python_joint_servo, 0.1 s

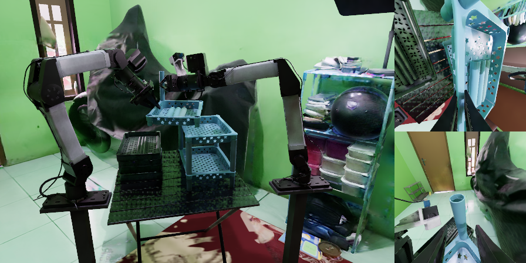R joints 67 102 91 2 25 9, 279 82 351, 74 66 -15, 65 -75 -10, 50. L joints -45 76 84 -63 23 -46, 182 124 276, 8 -65 -76, -14 -76 63, 12. Camera -832 102 504, 94 -13 -31, -13 -99 0
right.servo_j([1.178, 1.782, 1.583, 0.036, 0.441, 0.162])
right.gripper.move(0.050)
left.servo_j([-0.787, 1.334, 1.457, -1.099, 0.410, -0.802])
left.gripper.move(0.012)

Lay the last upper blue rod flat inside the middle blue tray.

right.servo_j([1.158, 1.856, 1.601, 0.204, 0.446, 0.008])
left.gripper.move(0.000)
